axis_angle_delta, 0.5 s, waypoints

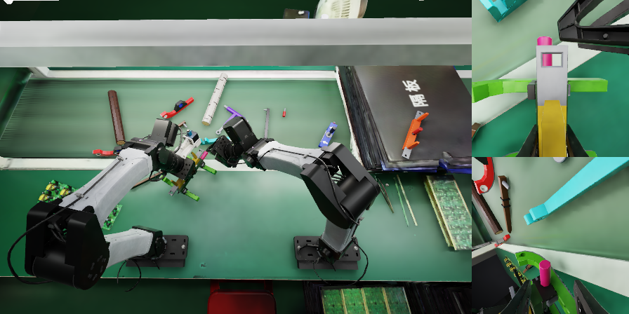R 309 98 64, 20 70 -68, -33 -61 -72, 45. L 244 171 74, 12 -30 -95, -48 -85 21, 26. Camera 3 5 773, 38 2 -92, 1 -100 -2

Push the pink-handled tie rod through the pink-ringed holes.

right position: 1.3 -7.4 1.3; rotation: -0.76 -0.33 0.56 17.3; gripper: 4.6
left position: 0.6 -0.8 0.0; rotation: 0.12 -0.05 0.99 7.9; gripper: 0.0
